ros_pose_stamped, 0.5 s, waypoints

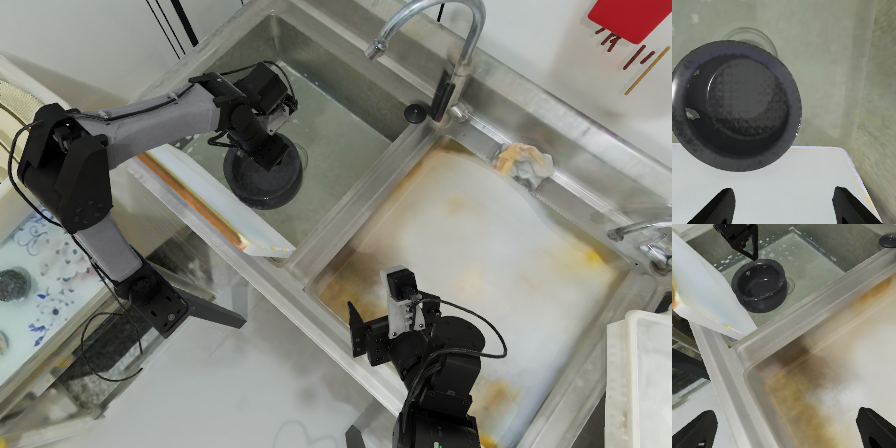R 272 -74 277, 35 71 -61, 84 -52 -13, 91. L 379 309 139, 19 -1 -98, 3 -100 1, 63. Camera 165 -77 901, 24 21 -95, 66 -75 0
right_pose: {position: {x: 0.2720, y: -0.0742, z: 0.2770}, orientation: {x: -0.797, y: -0.410, z: -0.357, w: 0.264}}
right_gripper: {position: 0.0913}
left_pose: {position: {x: 0.3786, y: 0.3086, z: 0.1388}, orientation: {x: 0.995, y: 0.016, z: 0.095, w: 0.006}}
left_gripper: {position: 0.0632}

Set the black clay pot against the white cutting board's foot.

right_pose: {position: {x: 0.2720, y: -0.0743, z: 0.2772}, orientation: {x: -0.797, y: -0.410, z: -0.357, w: 0.264}}
right_gripper: {position: 0.0920}
left_pose: {position: {x: 0.3848, y: 0.3132, z: 0.1711}, orientation: {x: 0.992, y: 0.008, z: 0.125, w: 0.002}}
left_gripper: {position: 0.0644}
